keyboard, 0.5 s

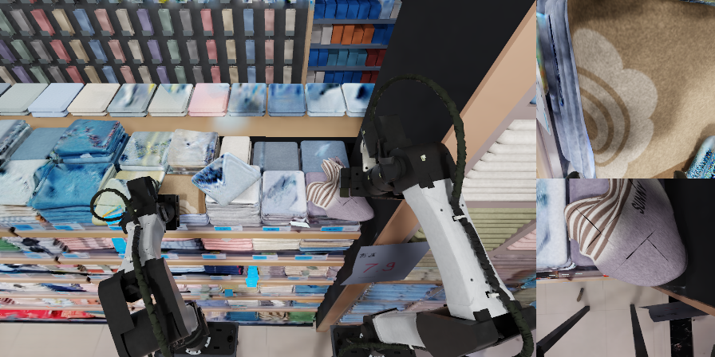R 227 521 398, 3 88 48, 100 -1 -5, 93. L -289 703 460, 1 76 65, -1 -65 76, 51. Camera 1072, 0 77 64, 100 0 0

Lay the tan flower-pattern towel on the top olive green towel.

L> a1 f12 w12 x1
